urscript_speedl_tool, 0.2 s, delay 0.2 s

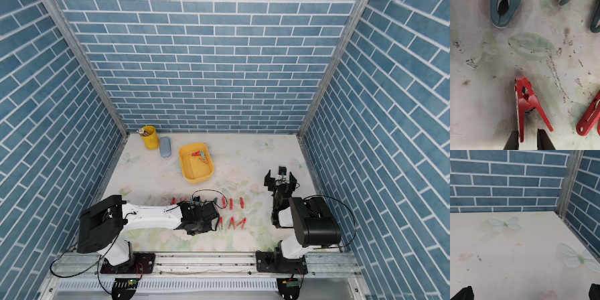R 275 751 485, 22 13 97, 97 -11 -20, 92. L -83 854 268, 17 97 19, 97 -20 13, 16. Camera 879, 1 77 64, 100 -1 0

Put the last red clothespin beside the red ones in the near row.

speedl(in_tool([0.000, 0.000, 0.000, 0.00, 0.00, 0.00]), a=5) # right
rq_move(0) # right
speedl(in_tool([0.064, 0.011, -0.098, -0.02, 0.04, 0.17]), a=5) # left
rq_move(207) # left
